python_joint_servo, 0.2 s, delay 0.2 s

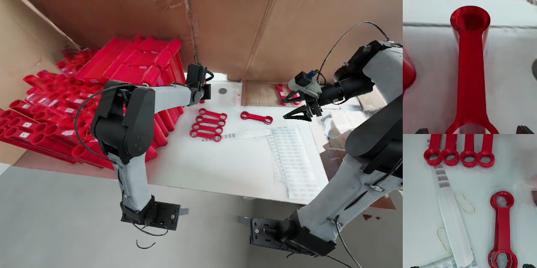R joints -18 127 116 -94 -46 -109, 399 -233 155, 6 75 -66, 100 -9 -1, 74. L joints -16 120 82 -2 -14 -13, 553 113 82, 78 3 -63, 5 -100 1, 65. Camera 43 2 551, 48 13 -87, 13 -99 -8
right.servo_j([-0.319, 2.211, 2.024, -1.648, -0.811, -1.911])
right.gripper.move(0.074)
left.servo_j([-0.286, 2.101, 1.432, -0.033, -0.249, -0.223])
left.gripper.move(0.065)

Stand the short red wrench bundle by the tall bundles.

right.gripper.move(0.075)
left.servo_j([-0.322, 1.869, 1.320, -0.195, -0.269, -0.248])
left.gripper.move(0.066)
